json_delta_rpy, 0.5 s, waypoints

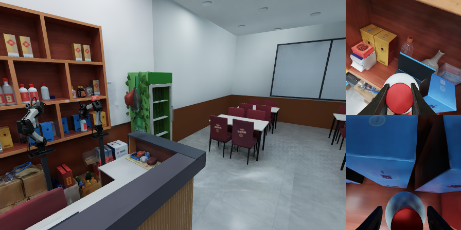R 402 -274 186, 71 6 -70, 9 -100 0, 63. L 226 309 369, 88 34 -33, 41 -89 19, 31. Camera -2008 660 786, 61 -76 -24, -78 -62 0

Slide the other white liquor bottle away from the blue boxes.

{"right": {"position": {"x": -0.2, "y": 0.0, "z": -0.2}, "rotation": {"roll": -0.1, "pitch": 0.0, "yaw": 0.0}, "grip": 0.66}, "left": {"position": {"x": 6.0, "y": -3.7, "z": -25.8}, "rotation": {"roll": -2.2, "pitch": 4.0, "yaw": 1.0}, "grip": 0.00}}
